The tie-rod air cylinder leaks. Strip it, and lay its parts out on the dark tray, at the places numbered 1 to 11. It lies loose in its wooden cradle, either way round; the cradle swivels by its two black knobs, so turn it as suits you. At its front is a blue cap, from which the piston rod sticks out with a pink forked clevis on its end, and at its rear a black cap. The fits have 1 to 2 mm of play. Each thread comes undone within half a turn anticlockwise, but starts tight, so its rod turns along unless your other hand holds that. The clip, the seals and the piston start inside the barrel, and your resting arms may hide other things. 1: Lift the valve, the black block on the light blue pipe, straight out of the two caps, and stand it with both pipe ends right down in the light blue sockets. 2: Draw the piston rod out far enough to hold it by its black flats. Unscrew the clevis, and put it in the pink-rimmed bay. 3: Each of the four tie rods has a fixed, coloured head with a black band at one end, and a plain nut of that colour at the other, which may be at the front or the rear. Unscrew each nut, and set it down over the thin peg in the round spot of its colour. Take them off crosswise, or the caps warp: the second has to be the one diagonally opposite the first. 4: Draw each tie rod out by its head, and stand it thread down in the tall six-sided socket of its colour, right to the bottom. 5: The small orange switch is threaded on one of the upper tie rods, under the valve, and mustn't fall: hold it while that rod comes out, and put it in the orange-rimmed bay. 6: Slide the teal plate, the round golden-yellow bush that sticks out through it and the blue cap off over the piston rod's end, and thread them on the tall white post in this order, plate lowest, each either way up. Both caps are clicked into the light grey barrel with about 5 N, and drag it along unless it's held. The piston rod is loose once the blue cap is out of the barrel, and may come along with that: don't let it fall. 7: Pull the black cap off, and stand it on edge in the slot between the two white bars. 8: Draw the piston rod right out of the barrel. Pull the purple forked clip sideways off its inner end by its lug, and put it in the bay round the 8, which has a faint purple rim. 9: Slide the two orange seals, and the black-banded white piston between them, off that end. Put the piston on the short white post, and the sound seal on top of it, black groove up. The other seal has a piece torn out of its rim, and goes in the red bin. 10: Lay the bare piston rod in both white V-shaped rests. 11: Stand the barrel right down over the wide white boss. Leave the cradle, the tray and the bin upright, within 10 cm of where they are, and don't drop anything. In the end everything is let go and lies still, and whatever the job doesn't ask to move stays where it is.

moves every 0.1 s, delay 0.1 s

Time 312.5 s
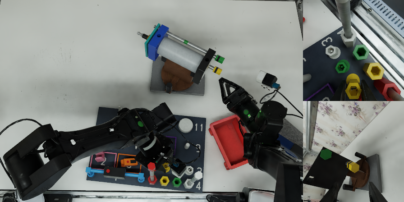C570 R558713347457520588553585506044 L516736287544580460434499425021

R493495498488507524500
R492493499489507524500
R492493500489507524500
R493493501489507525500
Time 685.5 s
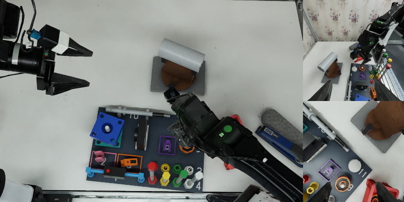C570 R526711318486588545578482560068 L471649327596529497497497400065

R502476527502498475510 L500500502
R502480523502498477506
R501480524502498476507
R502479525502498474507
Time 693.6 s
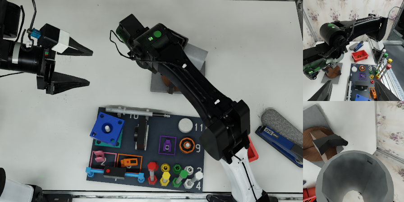C570 R525699364547573549534434567057 L471649327596529496497497400065

R495475494509490528490
R491483492509489530490
R487492492508488530490
R485499492507488530490
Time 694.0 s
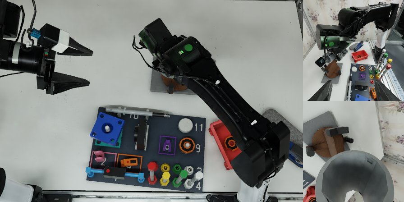C570 R528694357528580553543440568057 L471649327596529496497497400065

R484500492507488531490
R484500492508488531490
R484498491509488532490
R484498491510487532490
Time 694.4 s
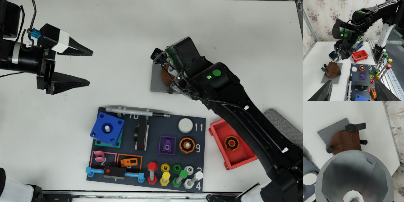C570 R530700346501585553552454572057 L471649327596529496497497400065

R483498491510487533490
R483498492510486533490
R482497492511486533490
R482496492511485533490
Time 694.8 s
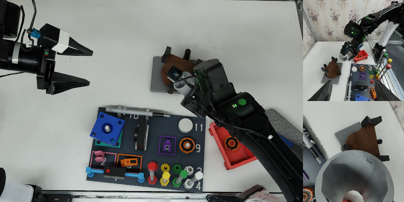C570 R533706336476581553558468575057 L471649327596529496497497400065

R481495491512484533490
R481493492512483534490
R480492492513482534490
R480489493513481533490
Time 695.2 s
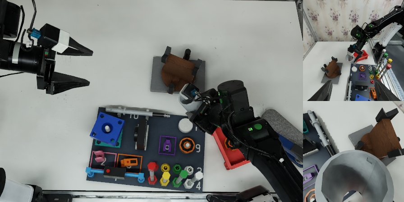C570 R534715327452572551559484579057 L471649327596529496497497400065

R479485495514482530490
R480479499515483526490
R481477501516484524490
R483477503515485522490
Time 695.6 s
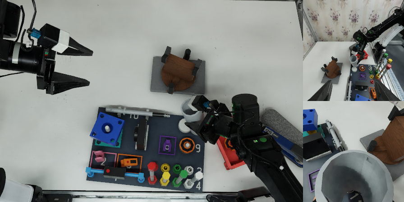C570 R533720323435560547556496583057 L471649327596529496497497400065

R485480502514486519490
R486483502512487517490
R488483502512489515490
R490484503511489515490
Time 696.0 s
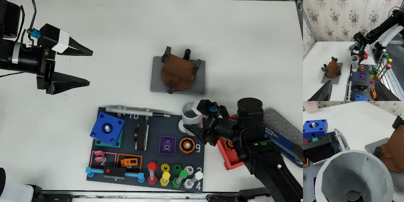C570 R531720321423546544549500587057 L471649327596529496497497400065

R491486503511489515490
R491487503510489515490
R491485502510491513490
R492484502510492510490
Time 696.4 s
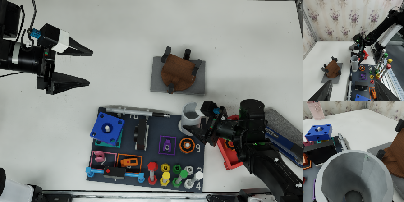C570 R531722321417537541545502589057 L471649327596529496497497400065

R494484502509493507490
R495484503508494506490
R495486502507495505490
R495486503507495505490
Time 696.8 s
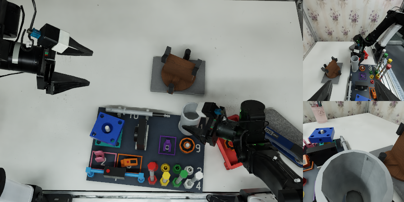C570 R530721321415534540544502590057 L471649327596529496497497400065

R496487503507496504490
R497489503506497503490
R498491503505498502490
R499494503504499501490
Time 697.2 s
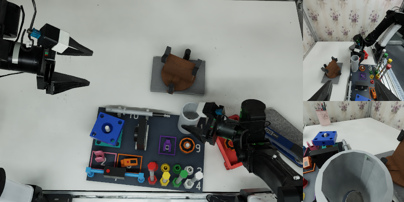C570 R529719321412529538540500592057 L471649327596529496497497400065

R500497503
R500499502
hold
hold
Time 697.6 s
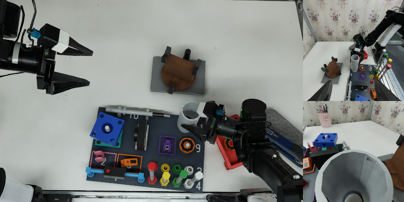C570 R529718322412527538539498592057 L471649327596529496497497400065

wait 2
R501506501
R501511501
R501514500
R501514499
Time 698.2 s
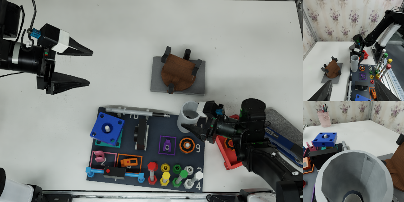C570 R529719322412527538539498592057 L471649327596529496497497400065

R502510497
R502507496
R502505496
R501507496
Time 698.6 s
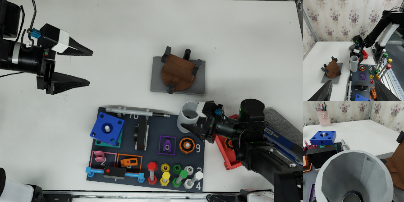C570 R529721323412527539539498592057 L471649327596529496497497400065

R501510495
R501512495
R501513494
R501512495
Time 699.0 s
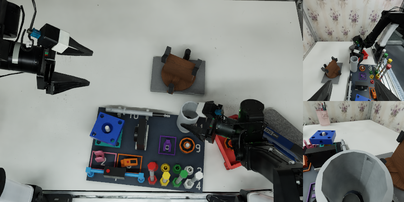C570 R529722323412527539539497592057 L471649327596529496497497400065

R501511495
R502511495
R502512493497501499490
R502512493497501499490
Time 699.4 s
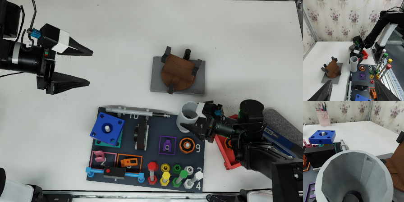C570 R529722323411525539539496592057 L471649327596529496497497400065

R502512493496501499490
R502512493496501499490
R502512493495501498490
R502512493495501498490
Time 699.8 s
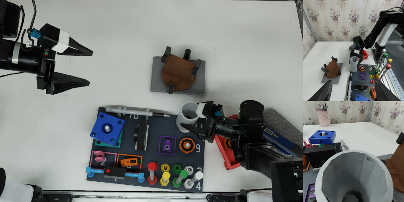C570 R529722323411525539539494592057 L471649327596529496497497400065

R502512494495501498490
R502512494494501498490
R502512494494501498490
R502512494494501498490
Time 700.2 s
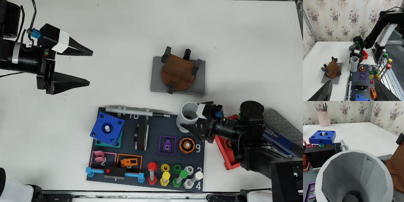C570 R529722323411524539539494592057 L471649327596529496497497400065

R502511495494501498490
R502507495494501499490
R502503495494501499490
R502499495494501499490
R501496496495501499490
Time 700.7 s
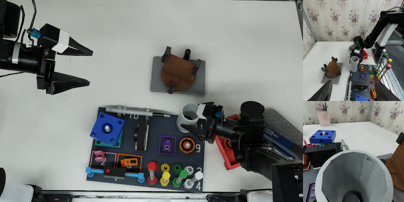C570 R529722323412525539539495592057 L471649327596529496497497400065

R500495498497500499490
R499492501
R498492502
R498492502
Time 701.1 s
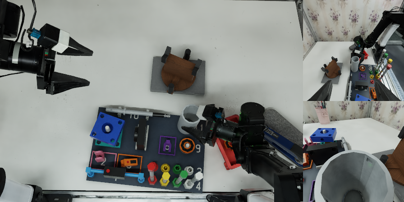C570 R530723321413529539540498591057 L471649327596529496497497400065

R498492502
R498492502
R498492502
R498492502
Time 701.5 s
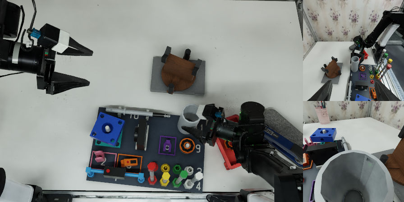C570 R530723321413529539540499591057 L471649327596529496497497400065

R499493502
R499493502
R499493502
R498494501
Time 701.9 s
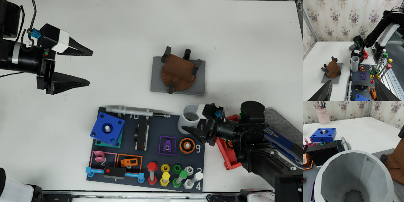C570 R530722321413530539540499591057 L471649327596529496497497400065

R498494502
R499494502
R499495502
R499495502503500501490
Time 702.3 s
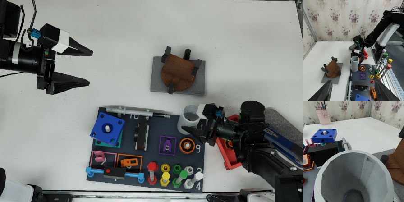C570 R529722321412529538540501592057 L471649327596529496497497400065

R500496503503500500490
R500497504503501500490
R501498503503501499490
R500498503
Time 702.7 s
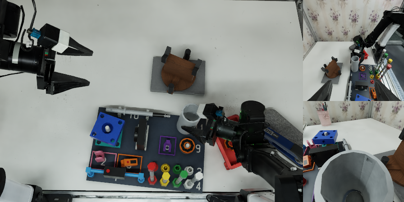C570 R529721321412528538540500592057 L471649327596529496497497400065

R501499502
R501500502
R501500502
R501501502
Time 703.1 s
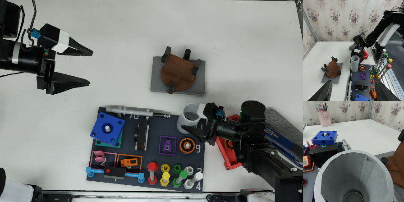C570 R529721321412527538540499592057 L471649327596529496497497400065

R501501502
R500502500500500498490
R499503499500500497490
R499503498
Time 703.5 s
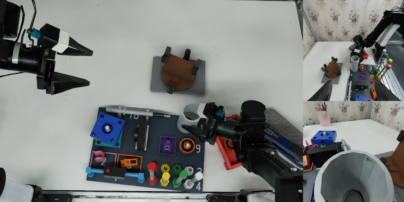C570 R529720322412528539540498592057 L471649327596529496497497400065

R499504497
R499505496497499499490
R498505496497499499490
R498504496497499499490
